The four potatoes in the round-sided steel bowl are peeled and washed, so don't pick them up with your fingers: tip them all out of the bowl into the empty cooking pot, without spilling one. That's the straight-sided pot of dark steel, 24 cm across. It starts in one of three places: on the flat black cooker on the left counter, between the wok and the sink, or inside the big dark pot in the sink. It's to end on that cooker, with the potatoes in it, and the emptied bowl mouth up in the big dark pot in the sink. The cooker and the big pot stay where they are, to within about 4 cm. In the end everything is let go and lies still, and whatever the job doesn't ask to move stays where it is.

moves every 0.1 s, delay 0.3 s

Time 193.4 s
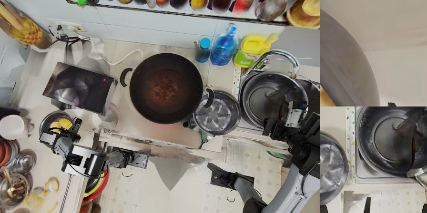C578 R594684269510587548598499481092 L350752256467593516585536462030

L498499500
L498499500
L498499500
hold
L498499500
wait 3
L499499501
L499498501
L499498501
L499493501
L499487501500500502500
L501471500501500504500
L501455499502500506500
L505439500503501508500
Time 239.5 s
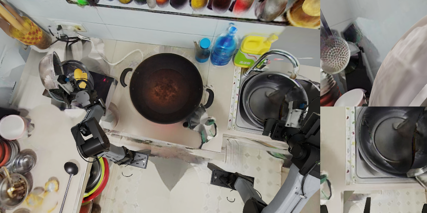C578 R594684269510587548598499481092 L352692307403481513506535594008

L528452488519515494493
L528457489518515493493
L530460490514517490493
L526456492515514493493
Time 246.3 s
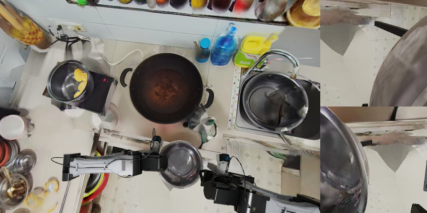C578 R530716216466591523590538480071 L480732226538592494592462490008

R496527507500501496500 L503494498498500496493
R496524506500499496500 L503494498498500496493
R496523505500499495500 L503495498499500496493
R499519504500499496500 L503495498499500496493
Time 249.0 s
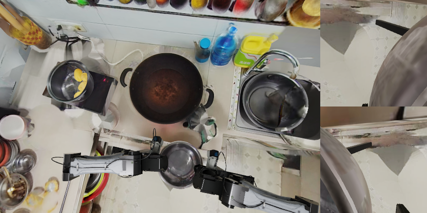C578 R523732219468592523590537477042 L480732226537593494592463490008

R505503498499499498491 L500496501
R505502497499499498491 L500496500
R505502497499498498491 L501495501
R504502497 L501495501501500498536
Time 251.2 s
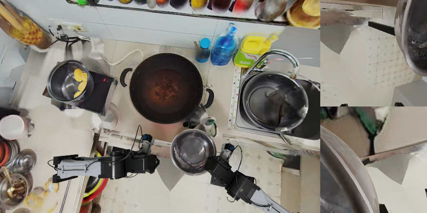C578 R538732231478593531582535454009 L473711227543590496589456490042

R530506514497508497493 L498493499499501501500
R530503515497509498493 L500503500499500503500
R530500518498509499493 L500510501500500506500
R528494521500508500493 L500509500500500505500
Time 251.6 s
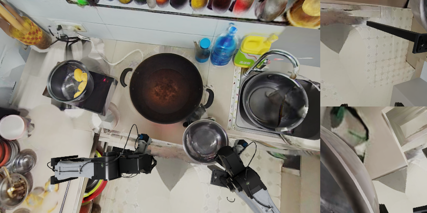C578 R551733239488593534573532439009 L471706227545589495589455489042

R527487525503508501493 L499507500500500504500
R526482528505508502493 L499505500
R517486521505504502493 L498504501
R518486521505504503493 L498504501
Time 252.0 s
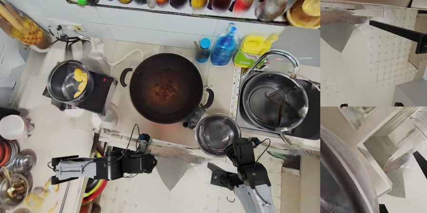C578 R564734244499595531562525426009 L471707227542591495590458489042

R521486522504506504493 L498504501
R528483527505509504493 L498504501
R519485522505506503493 L498504501
R519486523505505504493 L499504501
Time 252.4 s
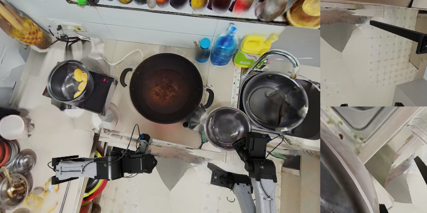C578 R573731250503594533553526419009 L471707227542591495590458489042

R522487525505507505493 L499503501
R529485530506509505493 L499502500
R520487524505506504493
R520489524505506505493
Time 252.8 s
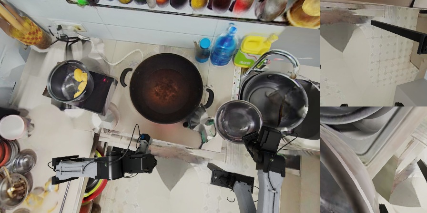C578 R583728256507594533543528414009 L471708227541591495591459489042

R523490527506507505493
R530490531506510505493
R521491525506507505493
R522495525506508505493
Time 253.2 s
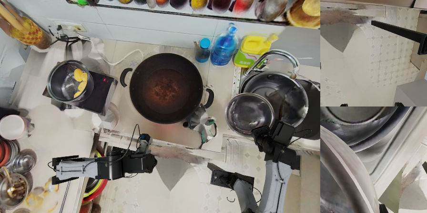C578 R593726262509594534533529410009 L471708228540591495591459489042

R525497527506509505493
R531499530505512505493
R523499523505509505493
R523502523505509504493
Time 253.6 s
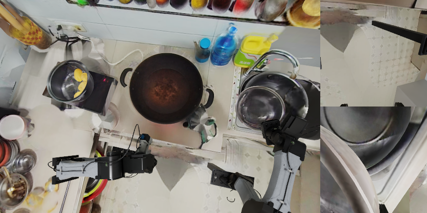C578 R602726269511593535524532408009 L471708228540592495591460490042

R526506525504510503493
R531510528504511503493
R523508520503510503493
R522511519503510502493
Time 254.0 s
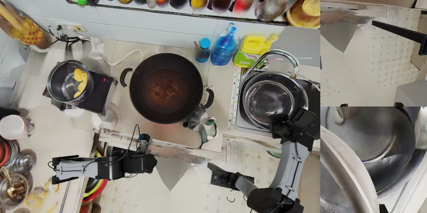C578 R612728276513593534513533406009 L471708228540592495591460490042

R525514521503510501493
R529519524502511500493
R525527518500510501493
R520531515500510501493
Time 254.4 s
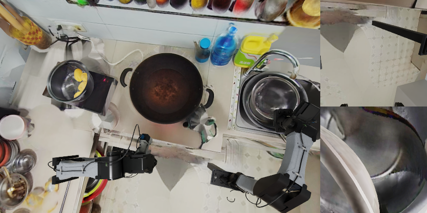C578 R619734282515593533504533406009 L471708228540592495591460490042

R512530508500507501493
R506529502500505502493
R500531496499503503493
R495538490497503504493
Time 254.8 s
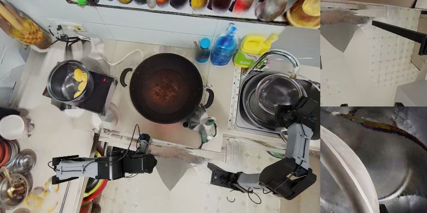C578 R627744288518593531497532405009 L471708228540592495591460490042

R493543488496502505493
R493543488496502505493
R493538489496502504493
R493534489497502504493
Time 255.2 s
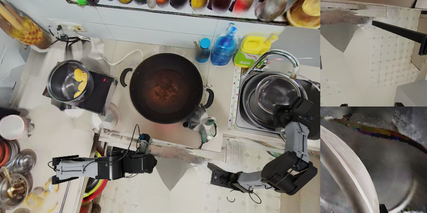C578 R628752288519593531495532405009 L471708228540592495591460490042

R494526491498502504493
R494521492498502504493
R495515494498501503493
R495514492498501503493
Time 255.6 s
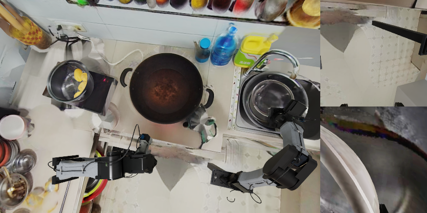C578 R627761286518594528494529405009 L471708228540592495591460490042

R494514492498501504526
R494514492498501504526
R494514492498501504517
R494514492498501504500
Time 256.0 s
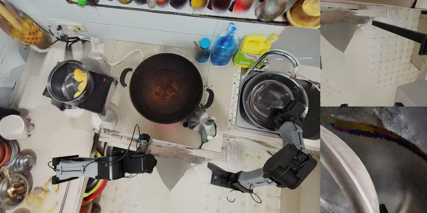C578 R627762287518594528494530405012 L471708228540592495591460490042

R494514491498501504500
R494514491497501504500
R493509491498501504500
R493503490498501503500
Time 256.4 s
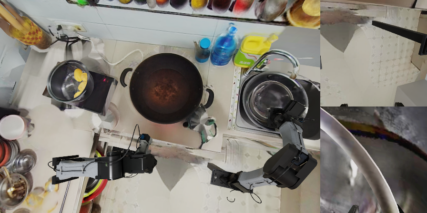C578 R627762287518594528494530405033 L471708228540592495591460490042

R492488488499501503500
R492474487500501502500
R495473492
R497466496505501499500
R496464494503501500500
R497459494504501499500
R499452497506500498510
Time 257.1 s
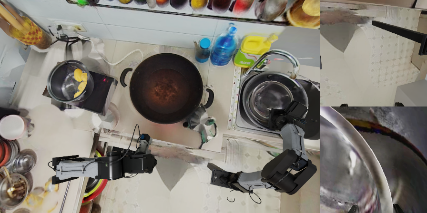C578 R625757284518595527494529404033 L471708228540592495591460490042

R499450496505500498510
R498451495504500499500
R497454495504500499510
R497459495504500499510
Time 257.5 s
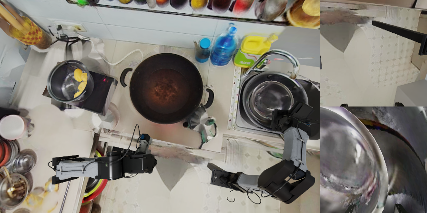C578 R624745281518594528494529405040 L471708228540592495591460490042

R497465495503500500500
R498473497
R498478497
R498480497
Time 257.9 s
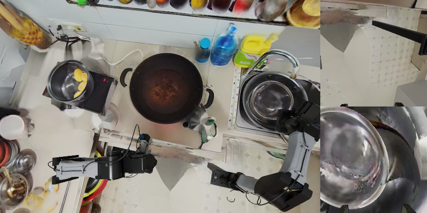C578 R623732279519594529494531405052 L471708228540592495591460490042

R498483497
R498489499
R496496499502499501500
R495501499501498503500
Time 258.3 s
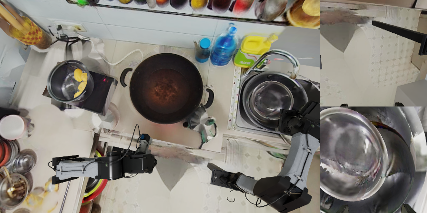C578 R622726278519594529493530405052 L471708228540592495591460490042

R494504499500498503500
R493507499499498504500
R493508498499498504500
R493508498499498504500
R493507498499498504500
R493508498499498504500
R493508498499498504500
R493508498499498504500
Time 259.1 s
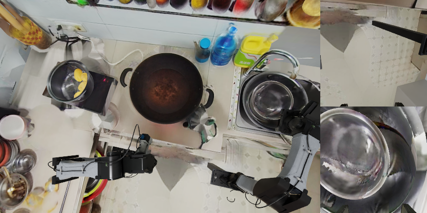C578 R622725278519594530494531405052 L471708228540592495591460490042

R494508498499499504500
R494508498499499504500
R494507498499499503500
R495507497499499503500
R495508497499499503500
R495508497499499503500
R495507497498499503500
R495508497498499503500
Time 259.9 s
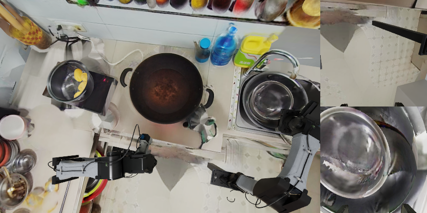C578 R622725278518594530494532405052 L471708228540592495591460490042

R495507497499499503500
R495507497499499503500
R495507497498499503500
R496507497498500503500
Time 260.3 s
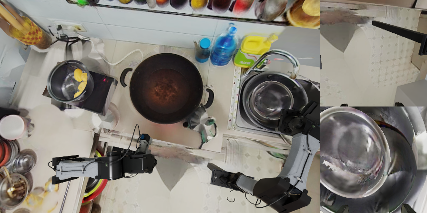C578 R622725278518594530494532405052 L471708228540592495591460490042

R496507497499500503500
R496507497
R495507497499500503500
R496507497499500503500
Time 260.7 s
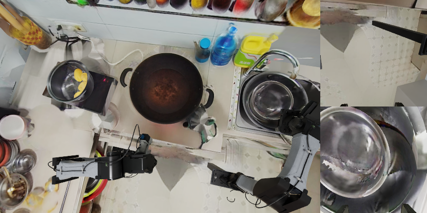C578 R622725278518594530495531405052 L471708228540592495591460490042

R496507497
R496507497
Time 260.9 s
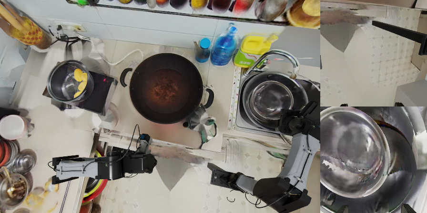C578 R622725278518594530495531405052 L471708228540592495591460490042

done
